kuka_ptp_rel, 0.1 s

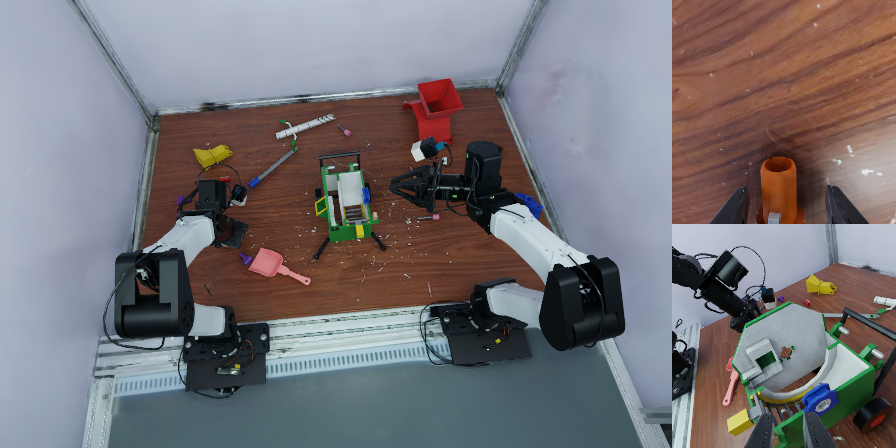R joints 9 63 34 3 -60 -4, 260 -116 214, 31 92 -23, 88 -37 -31, 16. L joints -3 79 36 -25 -4 24, 277 300 27, 38 4 -93, -39 -90 -20, 44. Camera -199 45 936, 46 -2 -89, -9 -100 -2

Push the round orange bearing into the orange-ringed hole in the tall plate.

R: GRIP(16.5)
L: PTP_REL {A1 0.13, A2 0.63, A3 -0.25, A4 1.03, A5 0.18, A6 0.24}
L: GRIP(44.2)
